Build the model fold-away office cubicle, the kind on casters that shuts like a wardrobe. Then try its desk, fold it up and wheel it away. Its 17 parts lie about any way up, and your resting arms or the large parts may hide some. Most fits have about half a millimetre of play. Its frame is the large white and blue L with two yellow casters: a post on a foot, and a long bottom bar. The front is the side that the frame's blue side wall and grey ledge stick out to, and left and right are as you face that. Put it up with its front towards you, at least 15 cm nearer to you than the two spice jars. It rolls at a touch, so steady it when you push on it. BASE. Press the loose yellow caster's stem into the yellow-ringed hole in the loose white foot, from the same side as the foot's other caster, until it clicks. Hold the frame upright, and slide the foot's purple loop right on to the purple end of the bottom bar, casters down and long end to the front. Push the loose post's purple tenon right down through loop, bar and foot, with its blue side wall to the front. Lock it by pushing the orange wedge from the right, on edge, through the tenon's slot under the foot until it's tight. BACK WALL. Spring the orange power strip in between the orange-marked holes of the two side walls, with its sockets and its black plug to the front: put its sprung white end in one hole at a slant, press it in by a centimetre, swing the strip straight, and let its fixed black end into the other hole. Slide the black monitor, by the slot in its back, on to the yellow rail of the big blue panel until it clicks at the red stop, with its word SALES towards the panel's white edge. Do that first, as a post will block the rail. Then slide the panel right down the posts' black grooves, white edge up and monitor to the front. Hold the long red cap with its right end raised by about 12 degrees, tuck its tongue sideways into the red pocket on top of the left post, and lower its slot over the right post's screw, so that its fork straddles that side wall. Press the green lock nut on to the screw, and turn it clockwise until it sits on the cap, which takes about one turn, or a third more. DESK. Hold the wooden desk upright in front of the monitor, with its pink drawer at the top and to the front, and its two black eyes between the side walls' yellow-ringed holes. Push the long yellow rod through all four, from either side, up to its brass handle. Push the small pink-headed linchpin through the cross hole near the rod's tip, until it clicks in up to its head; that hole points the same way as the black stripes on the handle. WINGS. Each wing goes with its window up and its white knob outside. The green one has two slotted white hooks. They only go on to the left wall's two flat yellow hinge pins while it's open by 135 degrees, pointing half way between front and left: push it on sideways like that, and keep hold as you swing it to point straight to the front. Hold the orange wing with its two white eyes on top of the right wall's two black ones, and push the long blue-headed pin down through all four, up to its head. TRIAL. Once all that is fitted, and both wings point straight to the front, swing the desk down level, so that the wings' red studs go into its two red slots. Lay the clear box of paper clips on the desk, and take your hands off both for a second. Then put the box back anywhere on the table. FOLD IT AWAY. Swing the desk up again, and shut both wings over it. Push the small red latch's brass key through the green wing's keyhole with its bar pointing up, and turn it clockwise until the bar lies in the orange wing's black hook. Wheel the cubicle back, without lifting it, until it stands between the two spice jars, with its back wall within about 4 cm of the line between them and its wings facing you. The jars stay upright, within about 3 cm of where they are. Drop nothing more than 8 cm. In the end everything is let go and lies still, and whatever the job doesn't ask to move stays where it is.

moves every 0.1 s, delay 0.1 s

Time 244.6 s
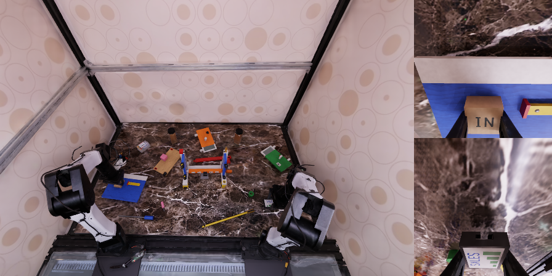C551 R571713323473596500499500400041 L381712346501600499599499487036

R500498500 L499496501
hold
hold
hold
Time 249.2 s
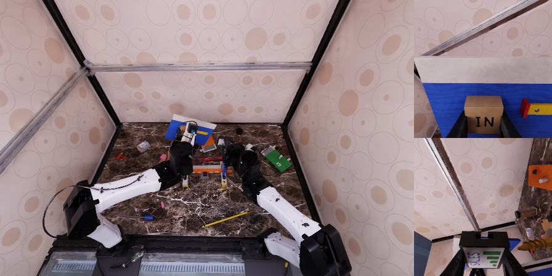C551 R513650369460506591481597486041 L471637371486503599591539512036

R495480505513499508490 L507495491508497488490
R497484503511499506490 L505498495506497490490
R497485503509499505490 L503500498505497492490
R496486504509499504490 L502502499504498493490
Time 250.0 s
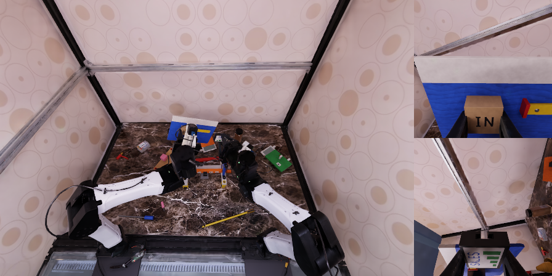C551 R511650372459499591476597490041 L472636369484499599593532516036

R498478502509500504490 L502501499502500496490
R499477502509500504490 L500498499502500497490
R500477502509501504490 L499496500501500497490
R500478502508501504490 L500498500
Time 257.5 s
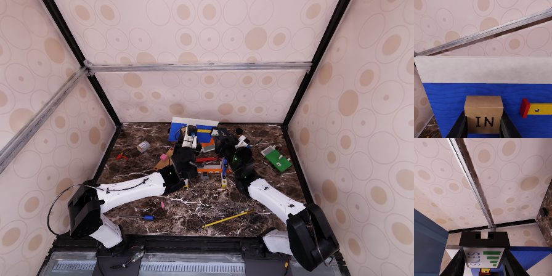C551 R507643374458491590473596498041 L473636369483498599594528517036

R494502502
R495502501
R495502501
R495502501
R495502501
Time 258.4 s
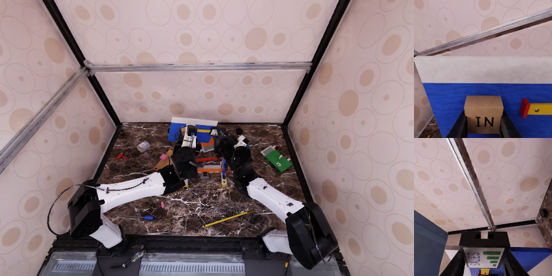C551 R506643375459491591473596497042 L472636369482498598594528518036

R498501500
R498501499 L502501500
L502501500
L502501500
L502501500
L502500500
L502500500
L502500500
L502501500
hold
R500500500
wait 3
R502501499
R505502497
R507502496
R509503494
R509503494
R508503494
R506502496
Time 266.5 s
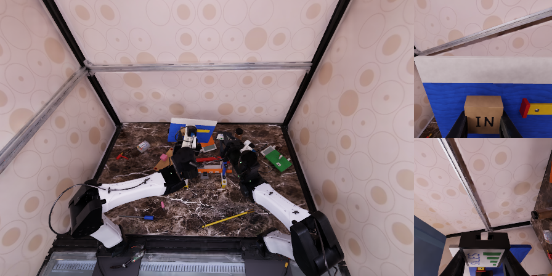C551 R513647372460494592473596494042 L472637369481498598594528518036

R498492500503501501490 L502498500
R499492501503501501490
R499492501503501501490
R499492501503501501490
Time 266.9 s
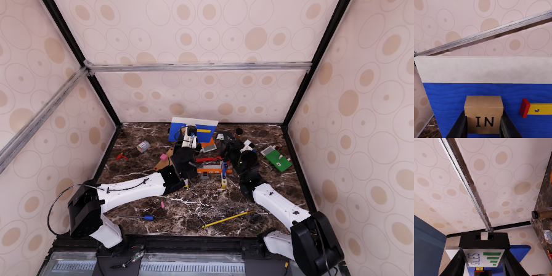C551 R513647372460494592473596494042 L473636369483497599595528517036

R499492501503502501490
R499492501503502501490
R499492501503501501490
R500492501503501500490
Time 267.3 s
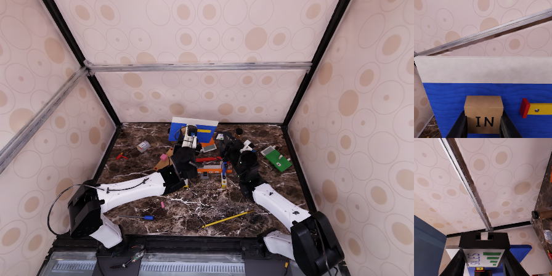C551 R513647372460494592473596495042 L473636369483498599594528517036

R500493501
R500495501
R499496501
R499496501
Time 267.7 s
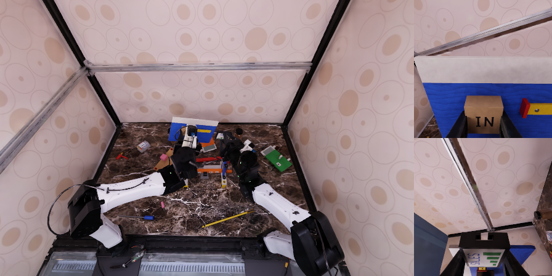C551 R513646372461492592472596496042 L473636369483498599594528517036

R499497501
R500497501
R500498500
hold
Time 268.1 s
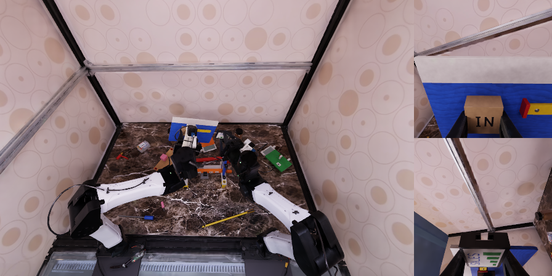C551 R513645372461492592473596497042 L473636369483498599594528517036

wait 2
R500500502
R499501503
R499501504
R499501504
R500500504
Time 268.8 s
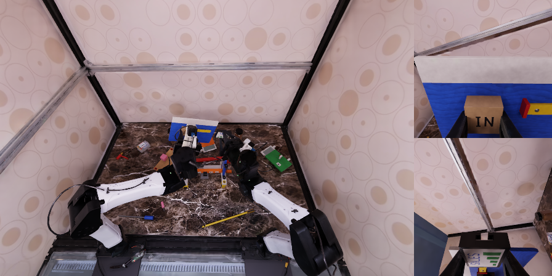C551 R512645373461493592473596497042 L473636369483498599594528517036

R500499505
R500499504
R499499503
R498498501
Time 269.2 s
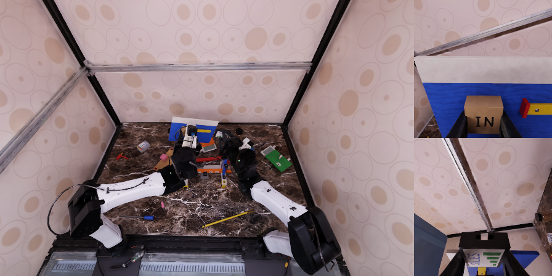C551 R512646374461493592473596497042 L473636369483498599594528517036

R498498500
R497498500
R496499499
R497499500
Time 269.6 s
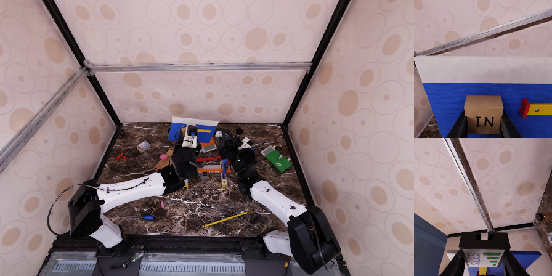C551 R511645374461492592473596497042 L473636369483498599594528517036

hold
hold
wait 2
R501500498
R502500496
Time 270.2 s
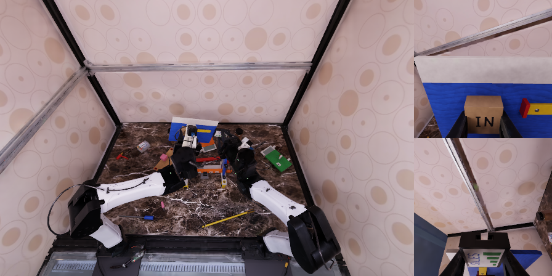C551 R511645374461492592473596497042 L473636369483498599594528517036

R504501495
R505501493
R505501493
R505503494
R504506495
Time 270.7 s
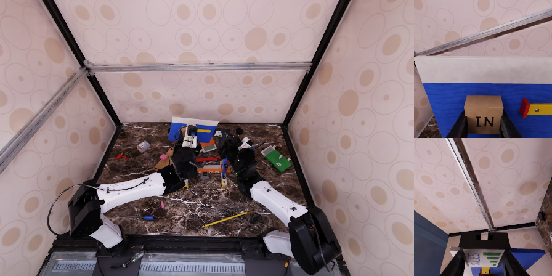C551 R511643374461490592472596498042 L473636369483498599594528517036

R504508496
R504508496
R503508496
R502507497
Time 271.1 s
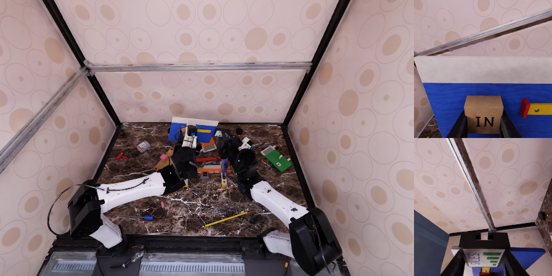C551 R511644373461491592473596498042 L473636369483498599594528517036

R501504498
R501503499
hold
hold
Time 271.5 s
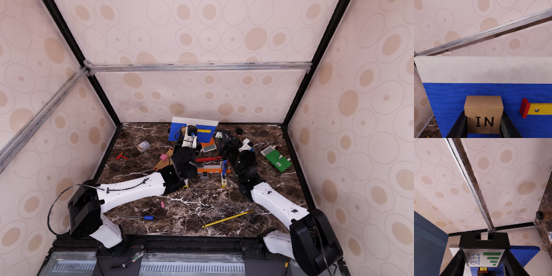C551 R512645373461492592473596497042 L473636369483498599594528517036

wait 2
R498500501500499500490
R496500502500498500490
R494499503500497500490
R492499504500496500490
R491498505500496500490
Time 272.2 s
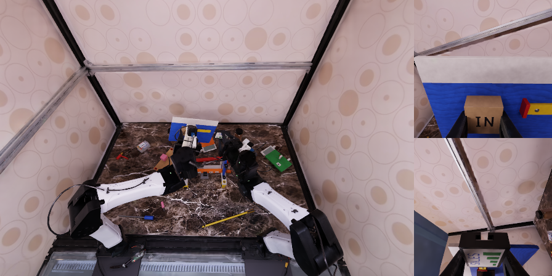C551 R511645372460492591473596497042 L473636369483498599594528517036

R490497506501496500490
R490494506501496501490
R490490506502496502490
R492487506503497502490
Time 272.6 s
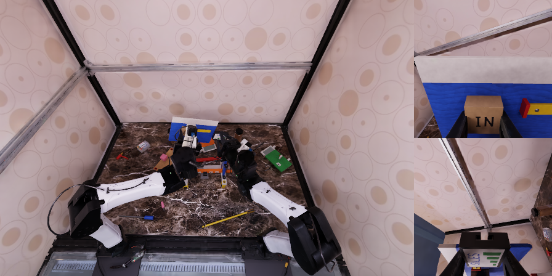C551 R509647373457494590474597494042 L473636369483498599594528517036

R494487505503498502490
R495488504503498502490
R496488504503499502490
R496488504503499502490
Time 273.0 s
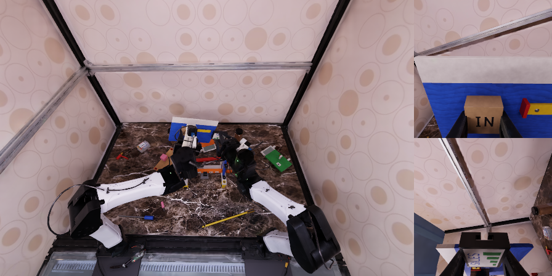C551 R508647373456494590475597494042 L473636369483498599594528517036

R497488504503499502490
R497489503503499502490
R498493501
R499497501
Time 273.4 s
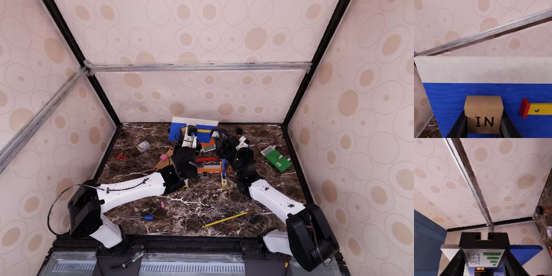C551 R507644374455491589473596497042 L473636369483498599594528517036

hold
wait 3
R500500501
R500500503
R499500503
